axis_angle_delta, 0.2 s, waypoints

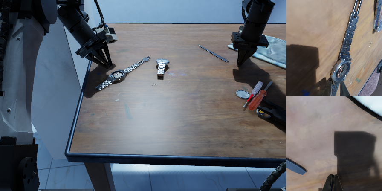R 461 -306 15, -1 0 -100, -25 -97 0, 5. L 414 142 34, -28 -58 -76, -32 -69 65, 13. Camera -107 37 377, 74 -1 -67, -1 -100 1

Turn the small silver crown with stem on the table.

right position: -0.3 1.0 1.4; rotation: -0.02 -0.13 -0.99 3.2; gripper: 0.0
left position: 0.0 0.0 0.0
